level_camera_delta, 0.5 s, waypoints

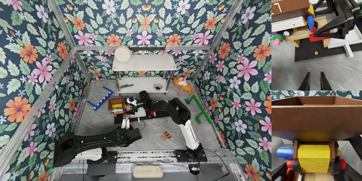R -79 805 466, -96 24 -15, -15 1 99, 94. L -75 780 313, -9 61 79, 99 14 0, 19. Camera 908, 0 78 63, 100 0 0

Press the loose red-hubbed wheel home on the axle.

R498497501501500500499 L500500500500500500501
